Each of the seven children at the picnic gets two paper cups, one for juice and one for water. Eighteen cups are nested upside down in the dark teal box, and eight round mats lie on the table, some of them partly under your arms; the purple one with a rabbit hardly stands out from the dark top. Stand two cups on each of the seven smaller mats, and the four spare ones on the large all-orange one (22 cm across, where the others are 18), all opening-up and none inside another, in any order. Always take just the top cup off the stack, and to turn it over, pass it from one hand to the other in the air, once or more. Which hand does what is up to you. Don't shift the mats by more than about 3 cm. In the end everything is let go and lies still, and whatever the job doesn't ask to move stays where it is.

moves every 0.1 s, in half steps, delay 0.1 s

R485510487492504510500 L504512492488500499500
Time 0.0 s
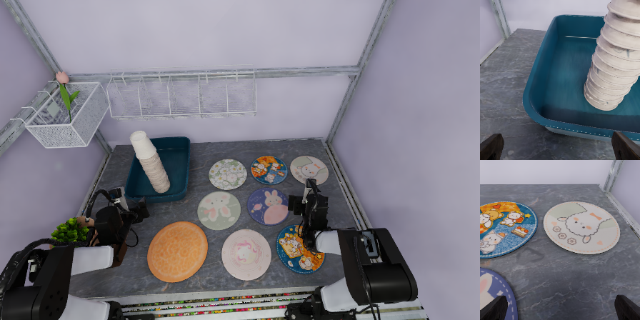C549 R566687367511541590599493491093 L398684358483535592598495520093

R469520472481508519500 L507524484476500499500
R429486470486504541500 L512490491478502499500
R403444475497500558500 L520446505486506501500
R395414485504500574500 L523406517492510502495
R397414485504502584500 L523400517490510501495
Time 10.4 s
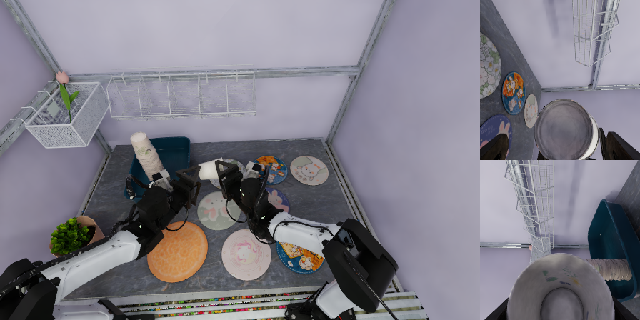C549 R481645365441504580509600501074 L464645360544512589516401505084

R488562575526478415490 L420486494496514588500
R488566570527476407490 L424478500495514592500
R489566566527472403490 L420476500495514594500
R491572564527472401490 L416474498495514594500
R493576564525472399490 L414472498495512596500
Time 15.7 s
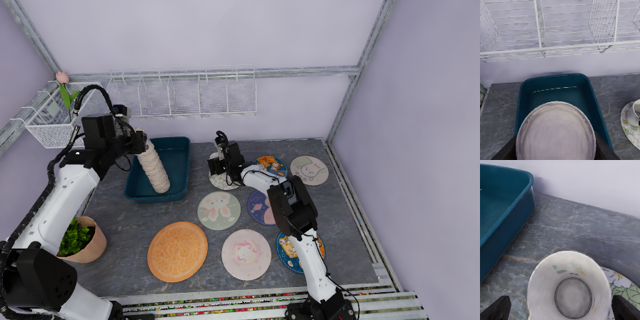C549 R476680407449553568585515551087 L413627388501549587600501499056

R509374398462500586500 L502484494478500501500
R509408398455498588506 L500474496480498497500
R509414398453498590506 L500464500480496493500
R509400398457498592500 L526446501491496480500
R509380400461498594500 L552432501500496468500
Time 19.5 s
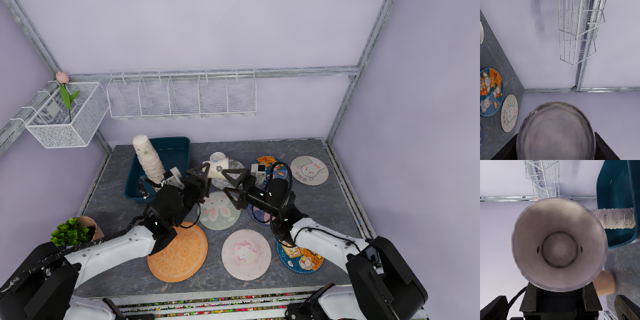C549 R486642350414500551499600499092 L476641362544500590500400500056

R488494583500500500500
R496496570
R497496550
R500498530500500500472
R501498520500500500472
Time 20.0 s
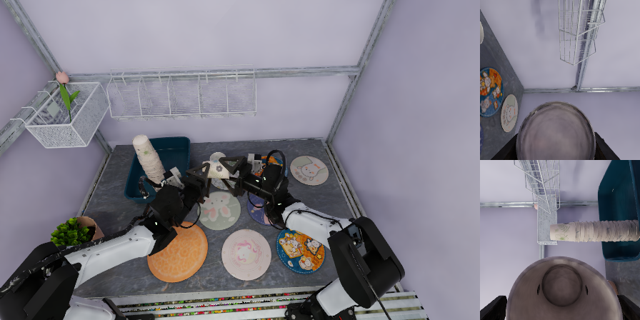C549 R484641361414500551499600499086 L476641362544500590500400500056

R501500516500502500485
R501500516500502500495
R501500516500502500495
R501500516500502500495
R504502508500502500505 L504504498498502502529
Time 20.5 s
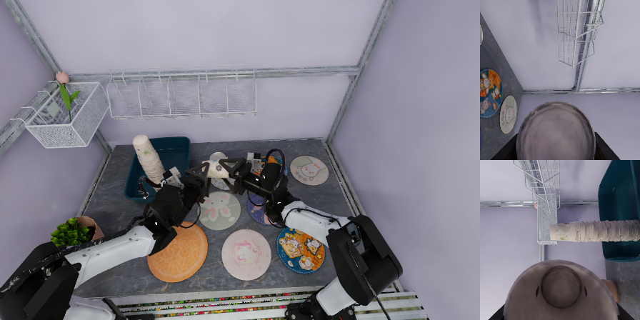C549 R484641362413500550499600499069 L475640363543499590500400499056

R506504502 L506504496498506502529
R504502498 L497522484493510512518
R502504496 L483540475489514519500
R504546504499496480500 L436540469488510537500
R505588512498490460500 L391528472491506550500
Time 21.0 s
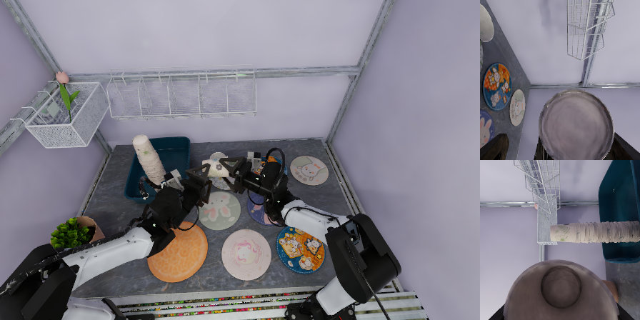C549 R484641363413500550500600500069 L475645360547505588506400503084

R514598533505488438500 L379510484495502568500
R520596543512484423500 L396496491498506578500
R526580543518478413500 L416492498496512588500
R528578537519474407500 L420482506497512592500
R528588531515474403500 L415478508497512594500
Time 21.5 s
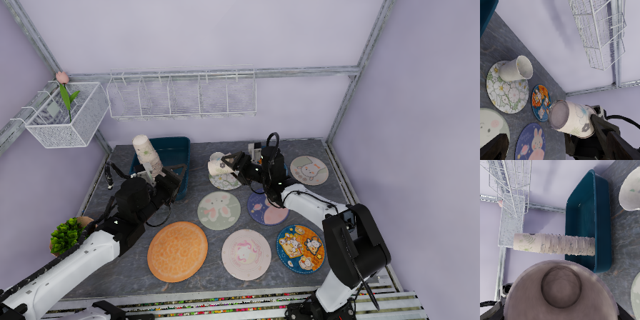C549 R488650375416525549534594510069 L452642360541524588543410505084

R533598530513474399500 L412480506497510594500
R537602530511476396500 L410480503497510594500
R542598532513478395500 L410480505497510596500
R544594532513480393500 L409480511497508596500
R544590532515480393500 L409482519497506598500
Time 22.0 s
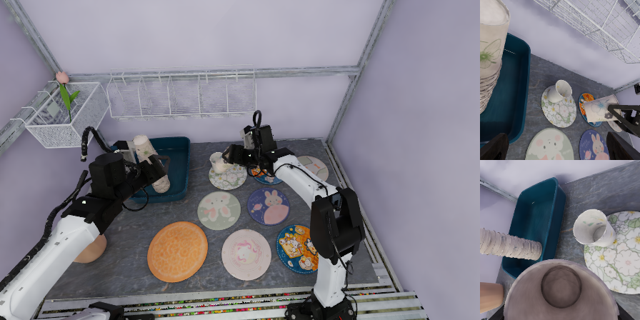C549 R493659390437562548578555531069 L434633364525542587586450500084

R526582533517478401500 L410480527497504592500
R512574535519478409500 L414472534502504584500
R506586532512482428500 L411480548501500566500
R510598531505486444500 L409488559501496550500
R517600511496492460500 L431504555498494532500
